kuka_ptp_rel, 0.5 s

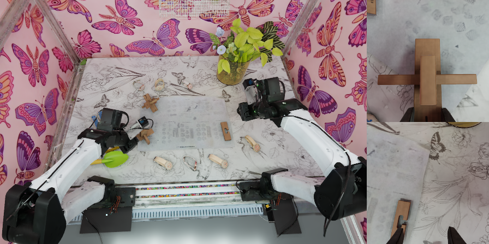R joints 11 66 48 -37 -2 -4, 296 -241 141, 54 15 -83, 26 -96 0, 45. L joints -15 59 30 -33 12 41, 221 208 64, 38 -33 -87, -82 -55 -15, 27. Camera -130 30 825, 48 -3 -88, -4 -100 1

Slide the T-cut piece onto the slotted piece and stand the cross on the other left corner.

R: GRIP(45.9)
L: PTP_REL {A1 -21.33, A2 9.86, A3 8.06, A4 -7.17, A5 -24.22, A6 -12.80}
L: GRIP(14.7)
